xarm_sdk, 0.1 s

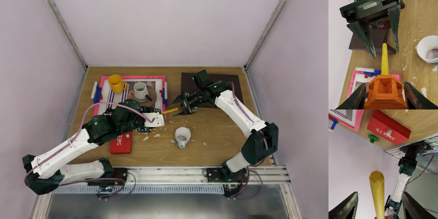R 241 -28 247, -13 83 -54, -86 -37 -35, 40. L 182 47 309, 53 -66 -53, -80 -18 -57, 33. Camera -173 16 950, 51 0 -86, 0 -100 0
right.set_servo_cartesian([240.6, -27.6, 246.9, -146.9, 49.7, -40.5])
right.set_gripper_position(382)
left.set_servo_cartesian([181.7, 46.5, 308.8, -133.0, -38.4, -111.2])
left.set_gripper_position(315)

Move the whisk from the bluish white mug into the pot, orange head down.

right.set_servo_cartesian([241.3, -26.7, 251.7, -144.7, 47.9, -39.1])
right.set_gripper_position(378)
left.set_servo_cartesian([180.8, 46.6, 309.5, -133.2, -38.5, -111.1])
left.set_gripper_position(0)
